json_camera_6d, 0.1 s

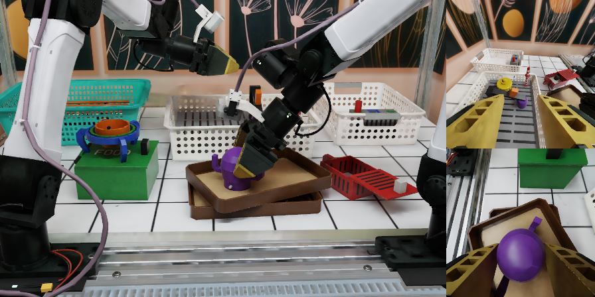R 28 27 833, -64 73 26, -3 -36 93, 62. L 19 -181 1011, 95 25 17, 8 33 -94, 46. Camera 403, 0 -93 -37
{"right": {"position": [0.028, 0.027, 0.833], "rotation": [-0.770, -0.586, -0.254, -0.032, -0.361, 0.932], "gripper": 0.062}, "left": {"position": [0.019, -0.181, 1.011], "rotation": [0.292, -0.910, -0.293, 0.084, 0.330, -0.940], "gripper": 0.046}}

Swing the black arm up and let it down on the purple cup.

{"right": {"position": [0.028, 0.023, 0.831], "rotation": [-0.768, -0.587, -0.255, -0.032, -0.362, 0.932], "gripper": 0.048}, "left": {"position": [0.035, -0.151, 1.041], "rotation": [0.137, -0.810, -0.571, 0.033, 0.580, -0.814], "gripper": 0.034}}
